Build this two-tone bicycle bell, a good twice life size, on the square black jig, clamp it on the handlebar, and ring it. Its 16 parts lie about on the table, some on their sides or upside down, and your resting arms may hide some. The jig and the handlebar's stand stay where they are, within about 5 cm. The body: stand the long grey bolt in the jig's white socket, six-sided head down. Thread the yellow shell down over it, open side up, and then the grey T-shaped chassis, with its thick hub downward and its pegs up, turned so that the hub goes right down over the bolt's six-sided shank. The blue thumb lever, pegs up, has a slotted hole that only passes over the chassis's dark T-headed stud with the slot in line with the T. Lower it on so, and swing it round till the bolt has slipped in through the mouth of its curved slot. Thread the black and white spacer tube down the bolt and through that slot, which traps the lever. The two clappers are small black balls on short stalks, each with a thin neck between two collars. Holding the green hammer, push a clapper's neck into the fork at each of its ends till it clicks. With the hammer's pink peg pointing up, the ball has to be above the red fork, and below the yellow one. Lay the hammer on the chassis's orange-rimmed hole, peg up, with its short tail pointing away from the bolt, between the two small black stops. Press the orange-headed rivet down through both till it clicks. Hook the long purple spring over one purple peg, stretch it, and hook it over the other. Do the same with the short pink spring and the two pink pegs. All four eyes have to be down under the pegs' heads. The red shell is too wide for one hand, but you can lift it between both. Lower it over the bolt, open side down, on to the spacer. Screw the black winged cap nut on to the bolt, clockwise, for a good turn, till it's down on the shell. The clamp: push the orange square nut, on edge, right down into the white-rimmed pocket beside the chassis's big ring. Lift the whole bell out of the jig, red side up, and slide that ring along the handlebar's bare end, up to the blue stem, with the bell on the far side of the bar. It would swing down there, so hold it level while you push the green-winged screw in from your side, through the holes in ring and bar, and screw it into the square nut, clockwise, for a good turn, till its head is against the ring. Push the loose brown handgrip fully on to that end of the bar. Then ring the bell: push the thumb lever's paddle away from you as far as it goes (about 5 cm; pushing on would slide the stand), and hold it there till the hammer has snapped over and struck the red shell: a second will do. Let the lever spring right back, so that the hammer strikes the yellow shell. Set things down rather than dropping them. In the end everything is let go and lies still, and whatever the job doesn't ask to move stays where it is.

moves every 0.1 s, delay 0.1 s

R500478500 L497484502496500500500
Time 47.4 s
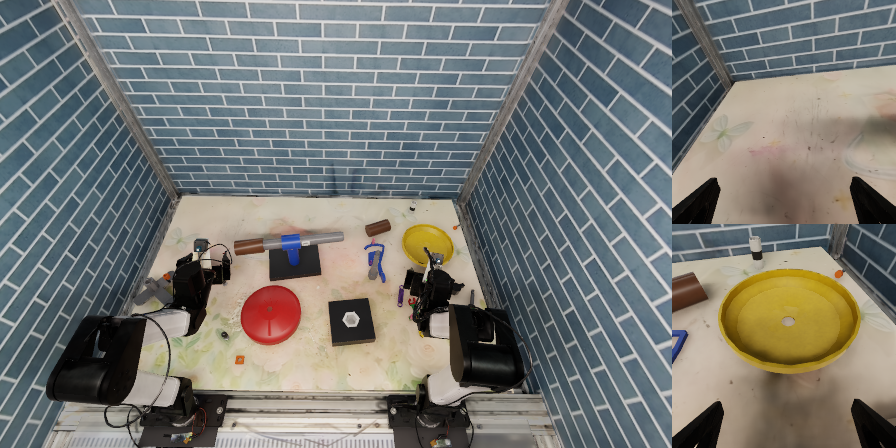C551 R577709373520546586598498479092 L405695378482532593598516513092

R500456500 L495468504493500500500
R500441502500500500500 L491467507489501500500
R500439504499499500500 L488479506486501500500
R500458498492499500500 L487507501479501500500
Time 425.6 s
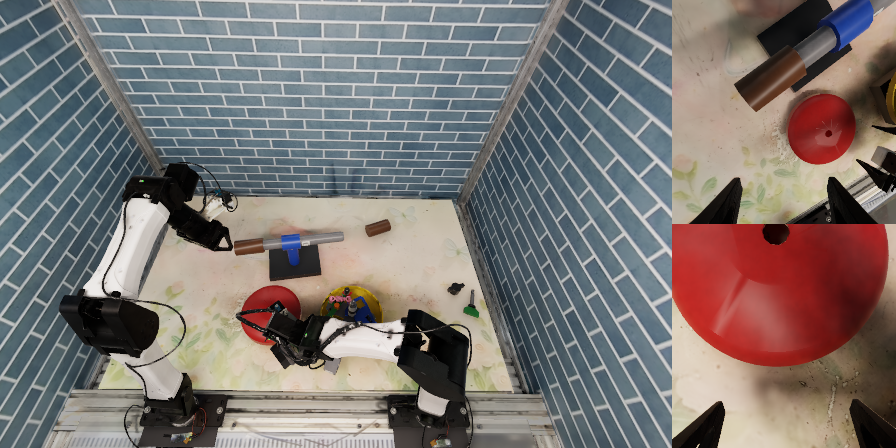C551 R475712321472589535575497567090 L427664365529595514586481453060

R487492506505503506500 L505502490508530498507
R491494504504502504500 L505504490507530497508
R492495503503502503500 L505505489506531496505
R494496503502501503500 L506508489505531496506
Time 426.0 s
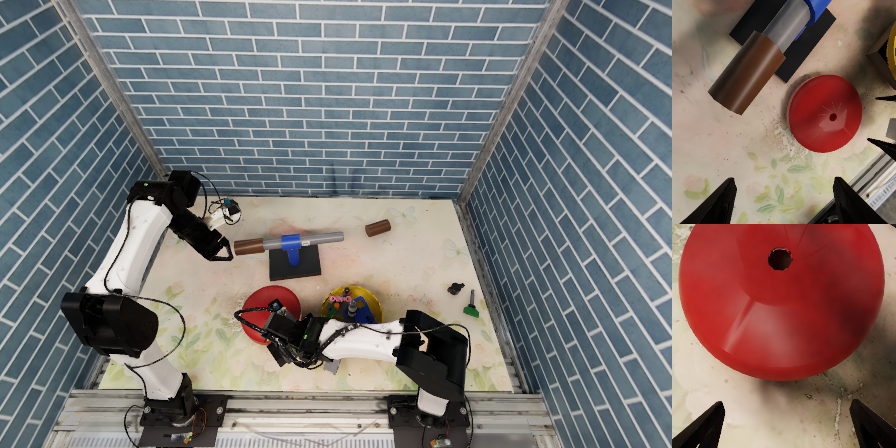C551 R473711323469587539576499565090 L428669362532594507568482429070

R495497502 L507512489504531495500
R497498502 L507517489504530495506
L507520489505530494505
L506523491506530493507
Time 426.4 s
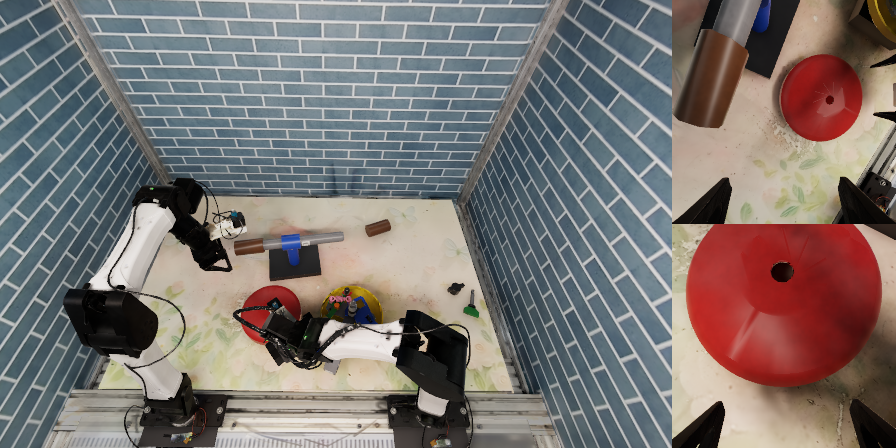C551 R472710323467586540577499564090 L429674359534594500548482414076

L507523493508530492505
L507523494509529491506
L507525494510529490500
L507528495511529489500
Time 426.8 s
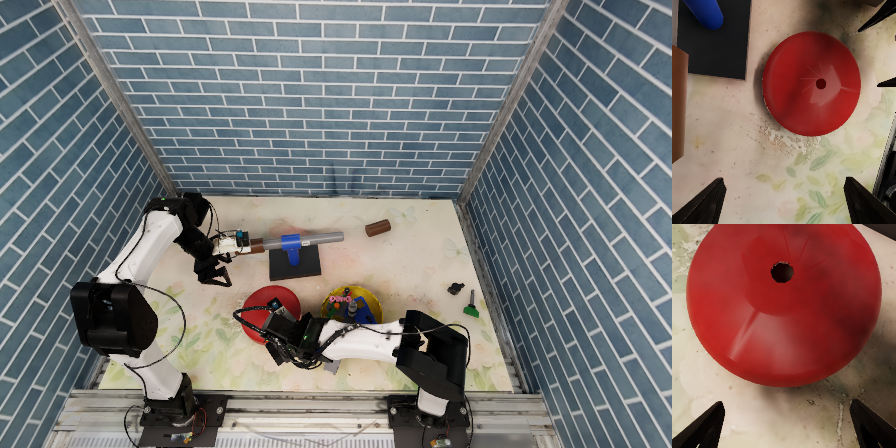C551 R472710323467586540577499564090 L430686356537592491519483403085

L507530495511529488500
L508533497511527488500
L508533498511524489500
L507531499509521490500
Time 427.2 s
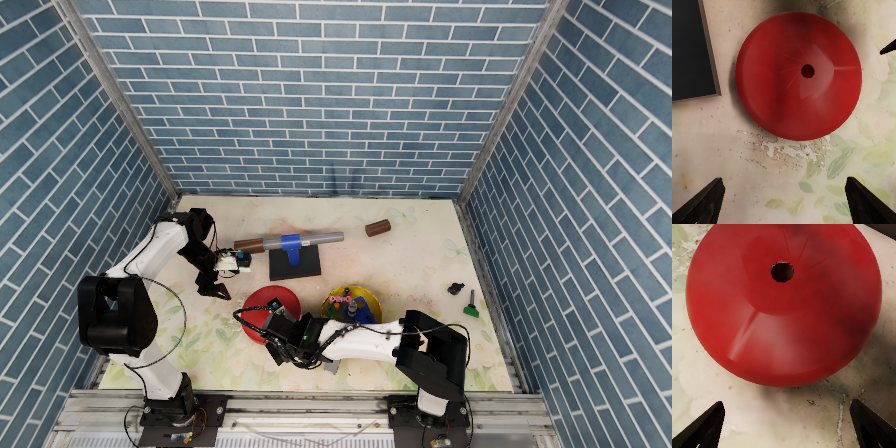C551 R472710323467586540577499564090 L431698352541590486492488401085

L506525501508517490500
L506519503507514491500
L506515501506511492500
L506511500505509492500
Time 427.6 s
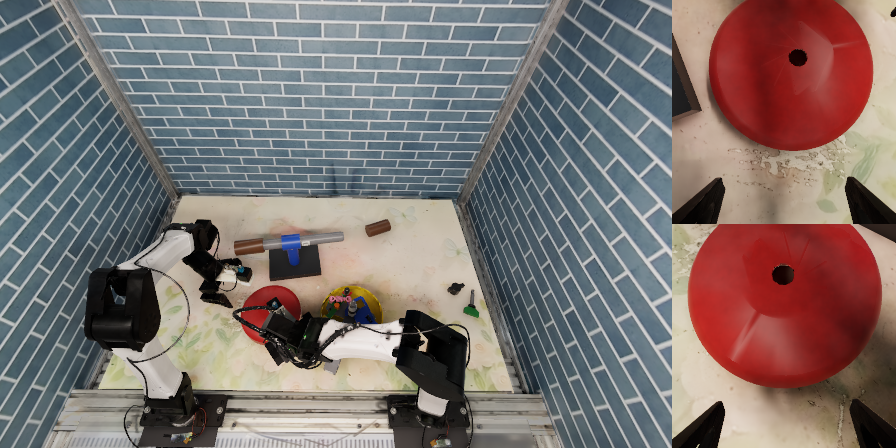C551 R472710323467586540577499564090 L431706352543589485478494403085

L505508499504507493500
L505507499502505493500
L505506498501505494500
L505506498501504494500
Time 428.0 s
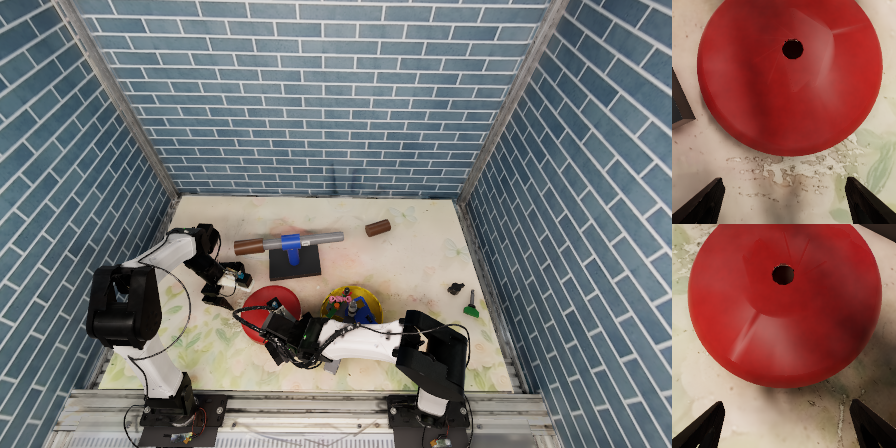C551 R472710323467586540577499564090 L432710352544589485471499404085

L505506497501504494500
L505504496500503494500
L504501497500502495500
L504499498499501495500
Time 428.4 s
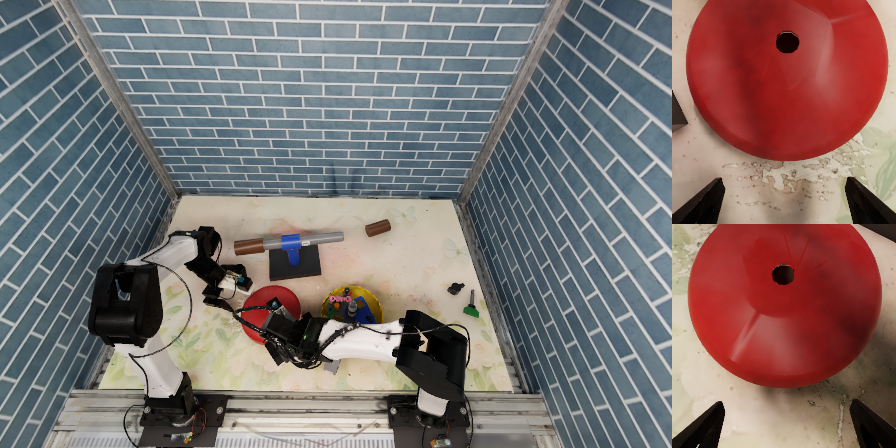C551 R472710323467586540577499564090 L432712352544588485468500405085

L504498497499501495500
L504497497498500495500
L504497497498500495500
L503497497498500496500
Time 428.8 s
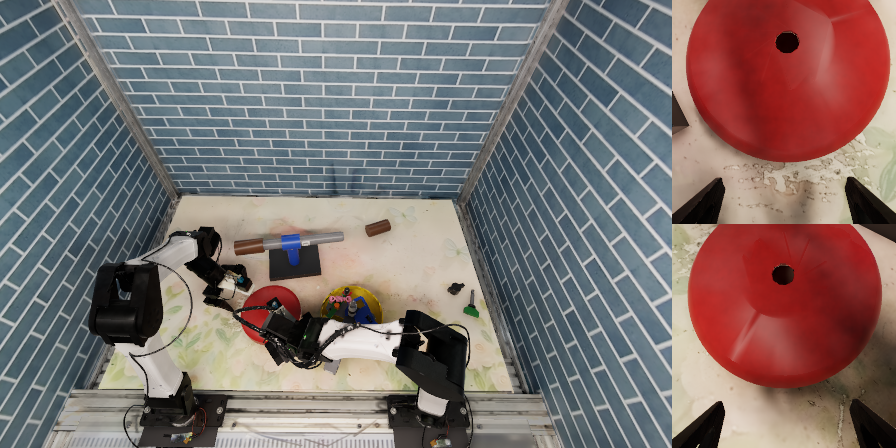C551 R472710323467586540577499564090 L432712352546588485467501406085

L503498497498500497500
L502498497
L501498498
hold
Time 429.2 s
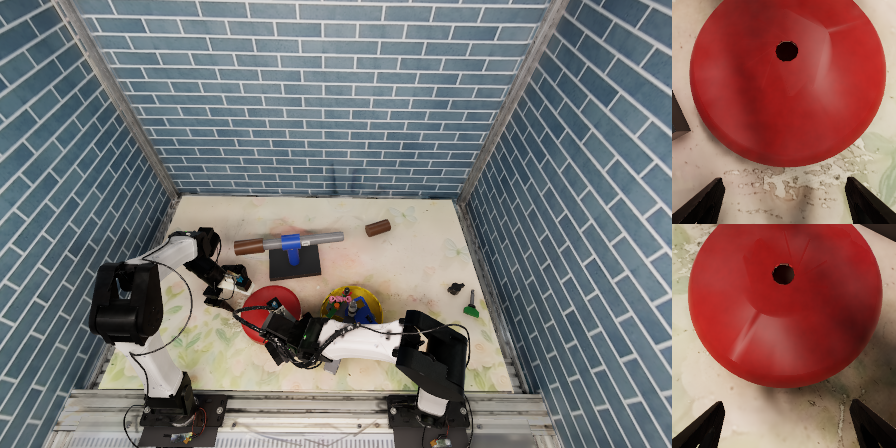C551 R472710323467586540577500564090 L433712352548586484467501406085

hold
hold
hold
hold
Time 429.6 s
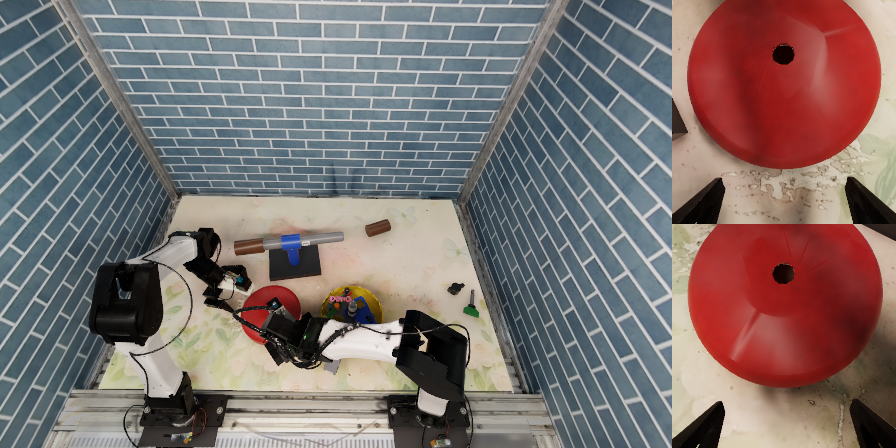C551 R472710323467586540577500564090 L433712351549586483467500406085

R499509501 L500509501
R498517502 L501516500
R497517502 L501517500
R497517502 L503519499
R497516503 L504517500
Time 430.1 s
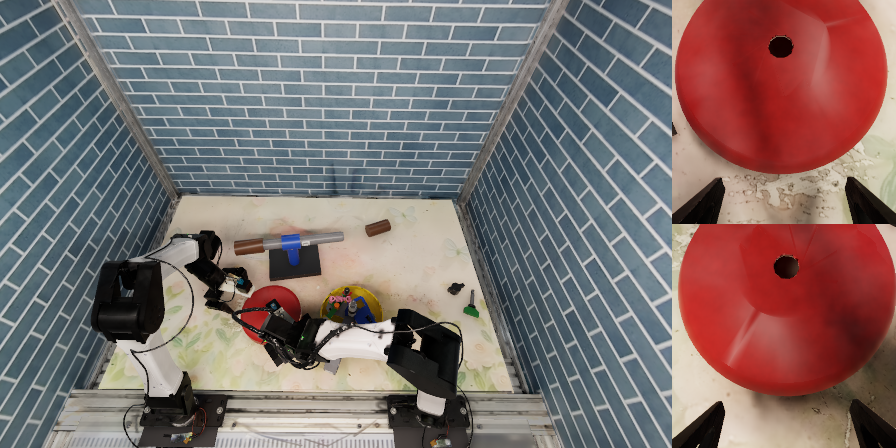C551 R471714324468586539577499564090 L433715351549586482467499406085

R498517503 L505516499
R500514502 L504512500
R500510503 L506509500
R498507504 L509507499
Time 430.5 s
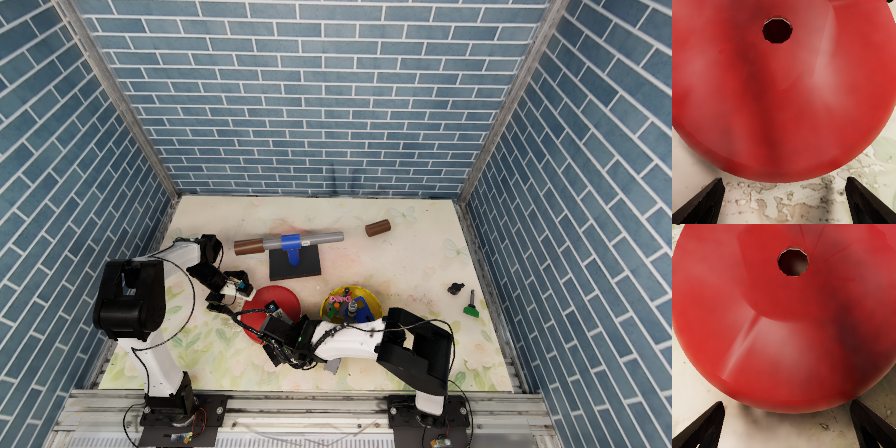C551 R469717324467586539576499565090 L433719351549586483467501406085

R498507505 L510506497
R496506506 L510505496
R493502507 L510504496
R491499507 L509503496
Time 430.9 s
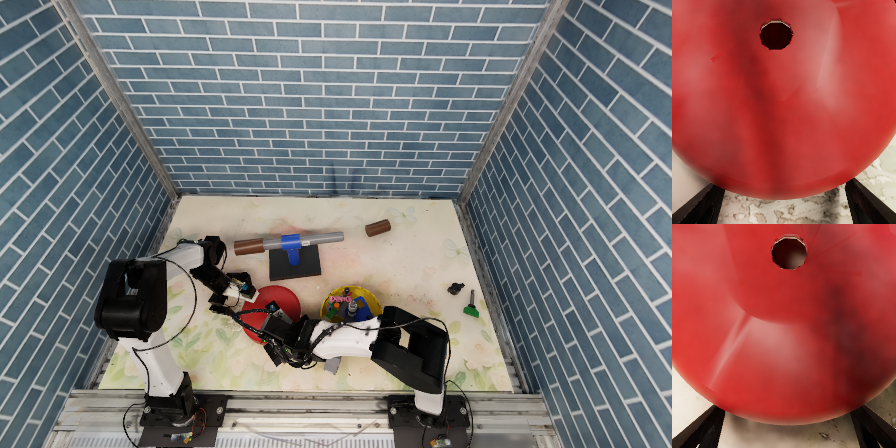C551 R469720325469587539576498564090 L435720350548586483467500406085

R491498506 L508501497
R492497505502500503500 L508500496
R492496504502500503500 L507499496
R492496504502500503500 L507499496
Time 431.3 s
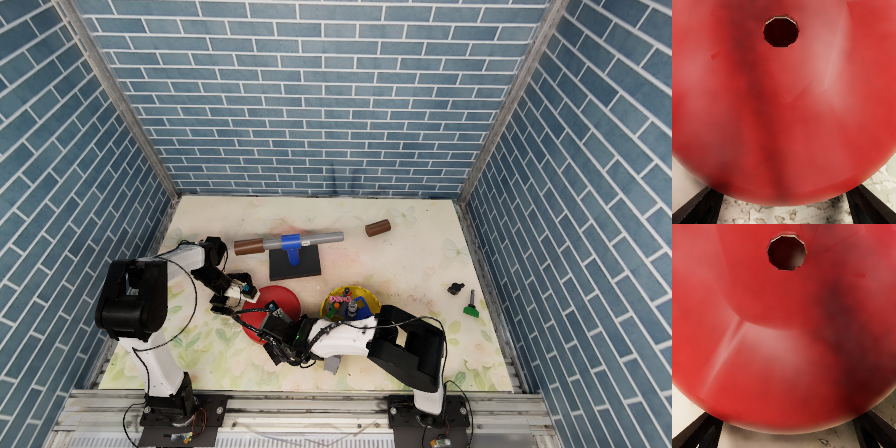C551 R469720326470587539577498564090 L435721350548586484468500405085

R492496504502500503500 L507499496
R492496504502500504500 L507499496
R492496504502500504500 L507499496
R492496504502500504500 L507498496
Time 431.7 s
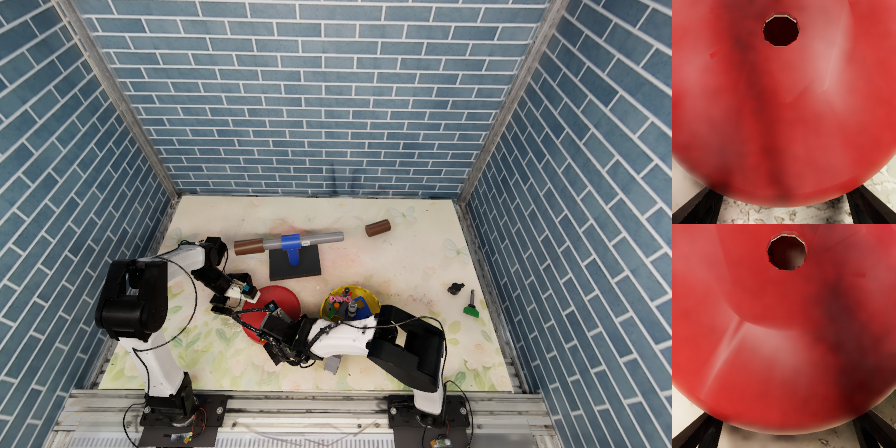C551 R469720326470587539577498564090 L435721350548587484468500405085

R492496504502500504500 L507498496
R492496504502500504500 L507498496
R492496504502500504500 L507498496
R491496504502500504500 L508498495
R489495505502500504500 L510498494
R489495505501499504500 L510498494
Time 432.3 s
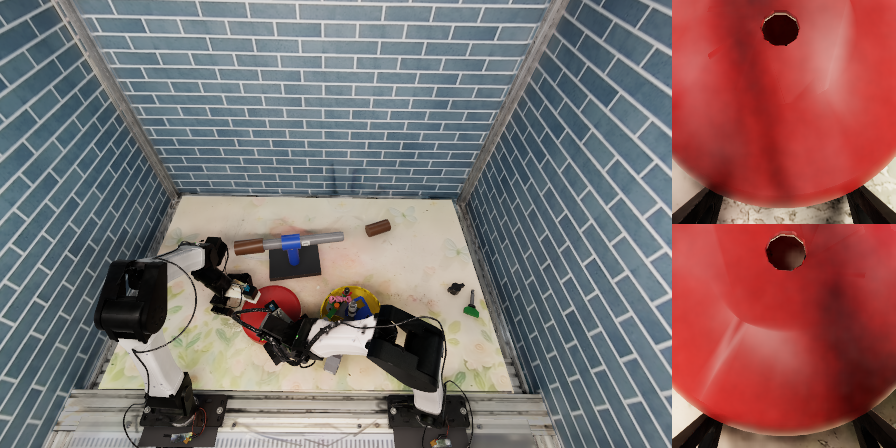C551 R469720326471587539577497564090 L435721350547587485468501405085

R489495505501499504500 L509498494
R489491505501499504500 L510494494
R489486505502499504500 L510489494
R489481505502499504500 L510484494
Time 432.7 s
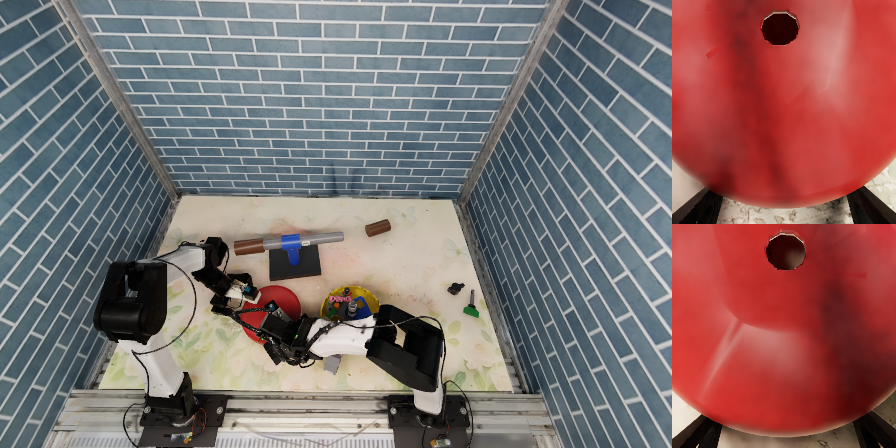C551 R469721326471588539577497564090 L435721350546588486468501405085

R489476504502499505500 L509479494499501497500
R489471504502499505500 L509474494499501497500
R489468504502499506500 L509472493498501497500
R489469504502499506500 L509477493497501497500
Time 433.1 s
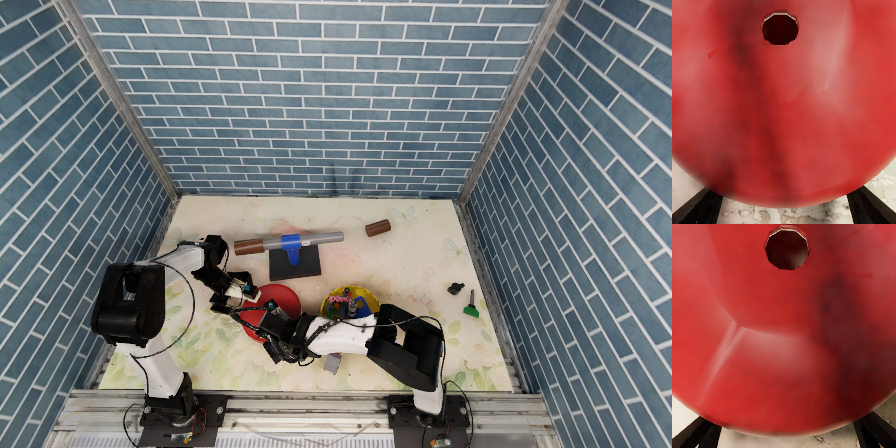C551 R469719326473589538577496564090 L436718350545588487468502405085

R489472503503499507500 L508483492497501497500
R489474502503499507500 L508488491496501497500
R489475503503499508500 L508489490496501497500
R490475503503499508500 L508489491496501497500
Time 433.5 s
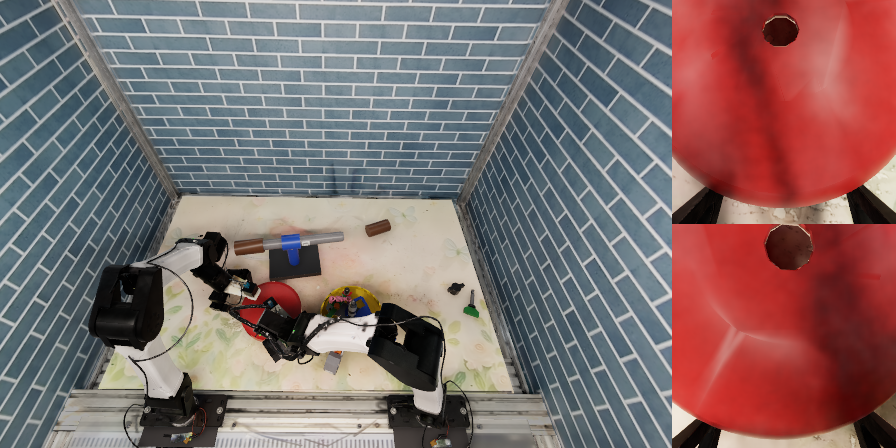C551 R470718327474589538577495563090 L436716351545588487468503405085

R489475503503499508500 L508489490496501497500
R489477503503499507500 L507490491497501497500
R489480504503499507500 L507492491497501496500
R489480504503499507500 L507493491497501496500
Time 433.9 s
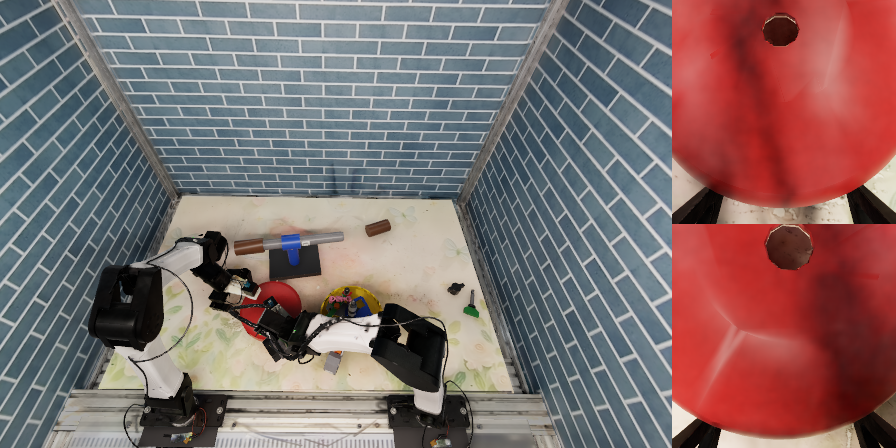C551 R470717327474589538577496564090 L436715351545588487468502405085

R489481504503500507500 L507493492497501497500
R488483504503500507500 L507494493497501497500
R488484504503500507500 L507495493497501496500
R488484505503500507500 L507495493498501496500
R488465505503500507500 L507476493498502496500
R489447504503500507500 L507458493497501496500
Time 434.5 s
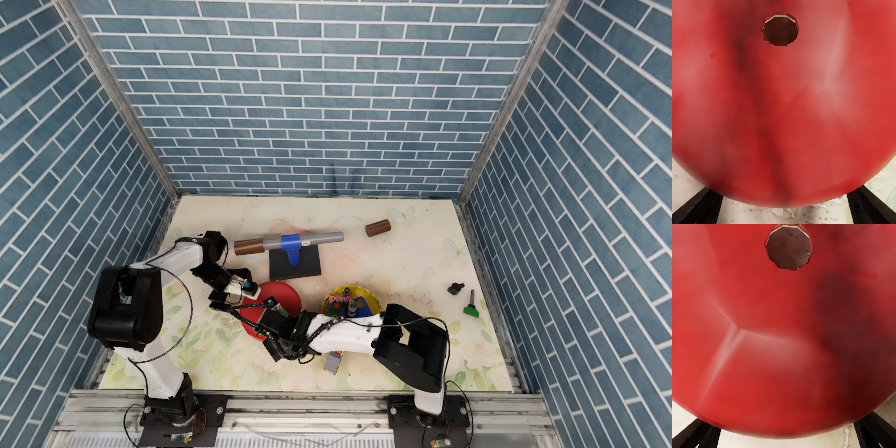C551 R470716326474589538577496564090 L436714350545588487469502405085

R489431504503500507500 L507442492497501496500
R489426504503500507500 L507437491498501496500
R490427502502499507500 L507438489497501497500
R490430500502499507500 L507440488495501496500
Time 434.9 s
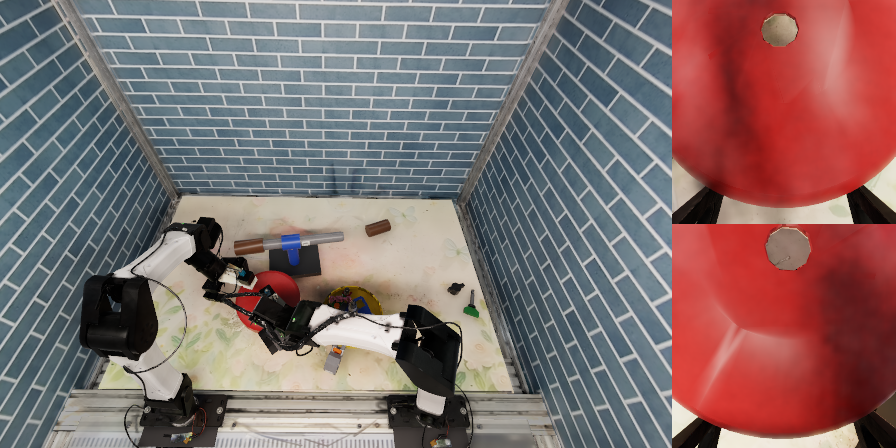C551 R470699328474588539577495563091 L436698352545589489468504405085

R499435499502499507500 L516444486494501496500
R508439497501499506500 L525447484494501496500
R522456496501499505500 L539461483494501496500
R530472495501498505500 L547473482494500496500
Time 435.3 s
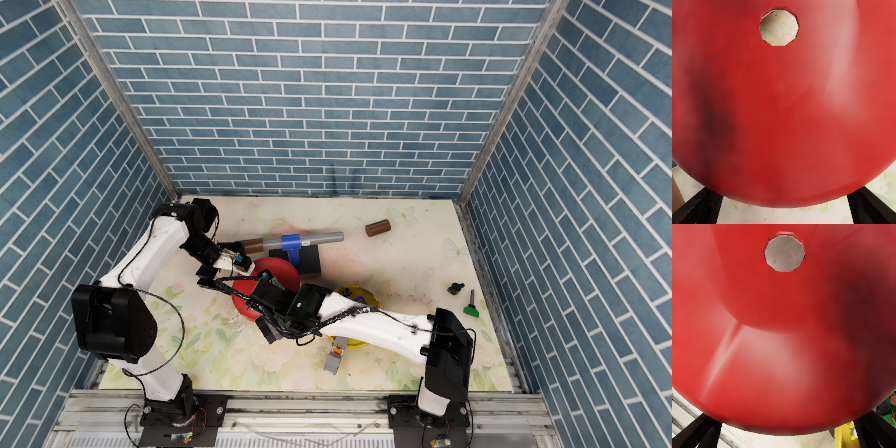C551 R472681328472587540578496563091 L439682352544589489467505406085

R526487496500498504500 L543485482493500495500
R526499496500497503500 L544489484494499495500
R528506499 L547490489497500494500
R526509500 L546490492498500494500
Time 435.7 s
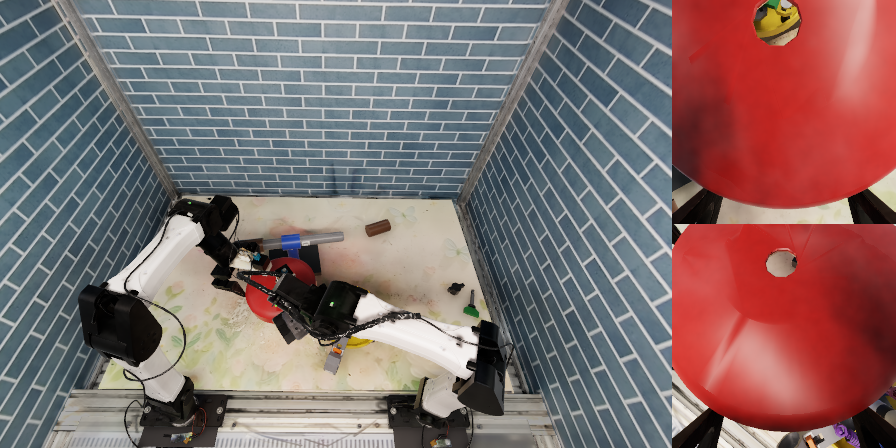C551 R485673324469587539577499564091 L452679348543589485468499405086

R529507501 L549491493499501493500
R530506502 L551492494499501493500
R527508502 L548494495499501493500
R529507503 L551495496499502494500
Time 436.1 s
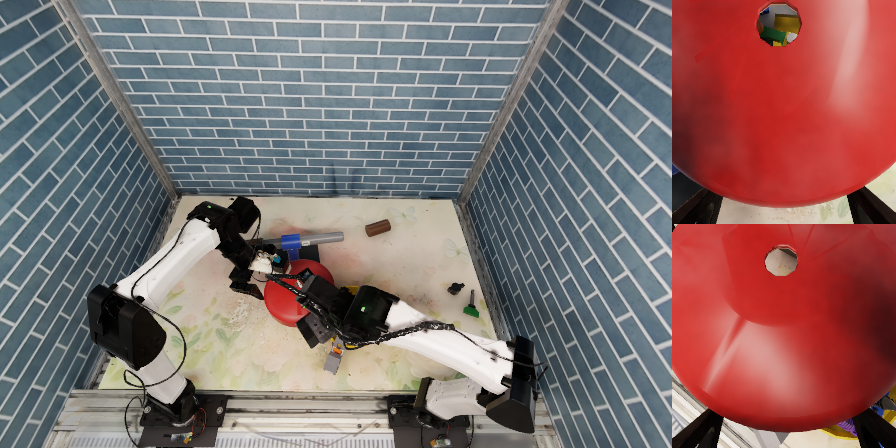C551 R496673323468587538576500565091 L462678346543589486469500405086

R531508503 L553495496499502494500
R528508503 L550496497499502494500
R530507502 L552496496499502493500
R532507502 L553496496499502493500
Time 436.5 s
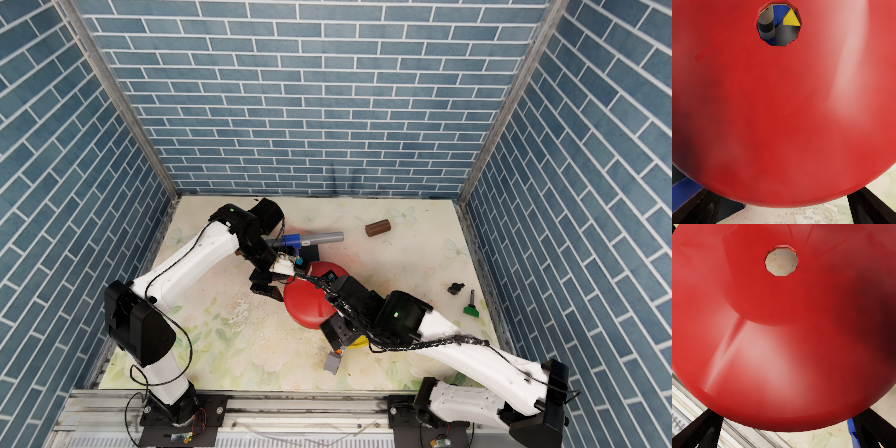C551 R509673321467586538576500565091 L475677345543589485470499405086

R529509503 L551496497500502493500
R532510502 L554497497500503493500
R531512502 L553498496500503494500
R529513502 L551498497500503494500
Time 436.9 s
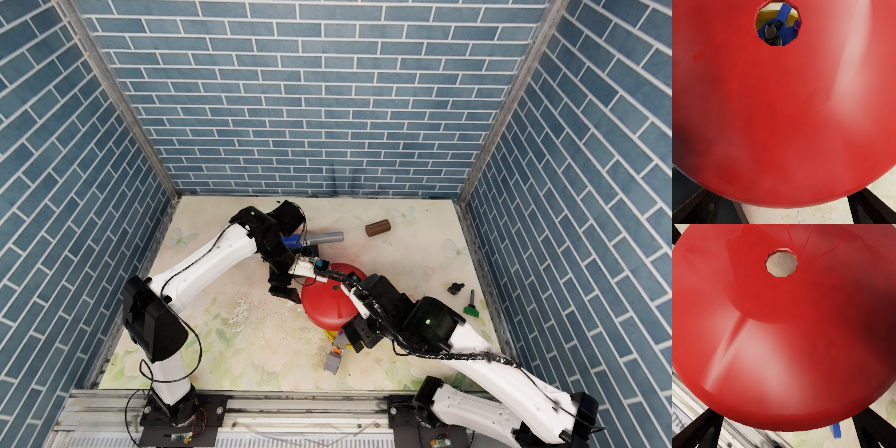C551 R519672321466585539576500565091 L485678344543589485470498405086

R518521502 L540507497500503494500
R506526503 L528513497500502494500
R499529504 L521516499500502494500
R496523505 L518512500501503494500
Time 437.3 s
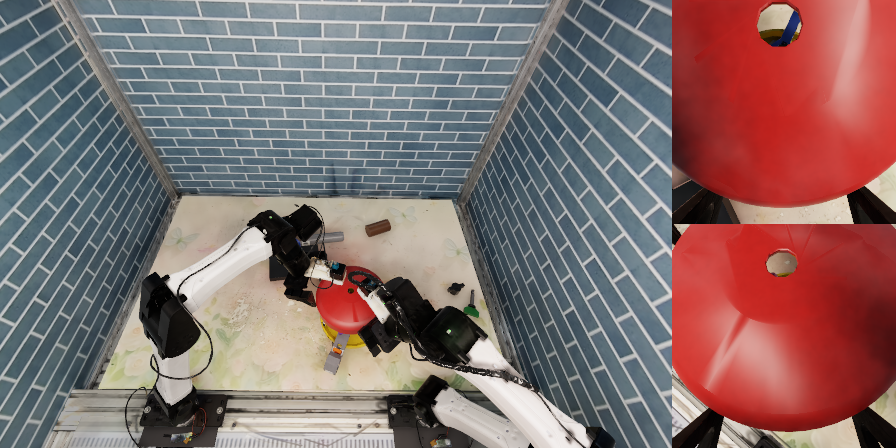C551 R527676320466585540576500565091 L493681343543589484470497405086

R495519506 L518508502502503492500
R495517507 L519507503503504492500
R495518507 L518508502503504492500
R495516506 L519506502503504492500
